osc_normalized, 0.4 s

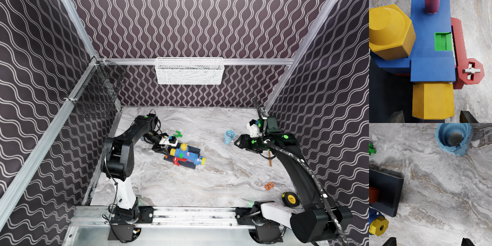R 284 -230 220, 42 32 -85, -6 -92 -38, 55. L 309 137 117, -19 -62 -77, -96 28 1, 51. Camera -104 45 890, 62 1 -79, 1 -100 0

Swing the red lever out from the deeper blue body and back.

[0.000, 0.000, 0.000, 0.000, 0.000, 0.000, -0.20, -0.107, 0.085, 0.100, 0.021, 0.001, 0.407, -0.10]
